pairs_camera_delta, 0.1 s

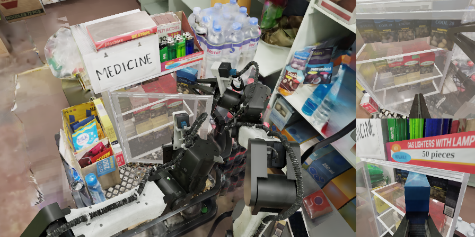R 44 -100 794, -90 -41 17, 43 -71 56, 17. L -7 33 745, -21 -63 75, 98 -14 16, 0. Camera 855, 1 -64 -77

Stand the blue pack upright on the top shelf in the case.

R: position x=-22 y=-12 z=+20 rotation rx=-1.8 ry=+2.3 rz=+3.2 grip=-3 | L: position x=+0 y=+0 z=+0
